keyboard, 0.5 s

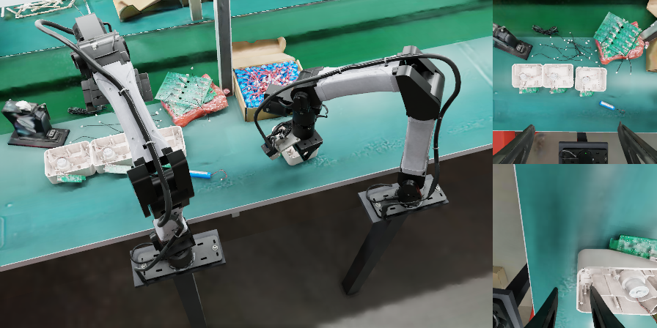R 153 940 698, 5 100 -1, -44 3 90, 34. L -278 703 665, -12 90 42, 96 1 27, 92. Camera 1004, 0 82 57, 100 0 0

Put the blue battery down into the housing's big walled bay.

R> r1
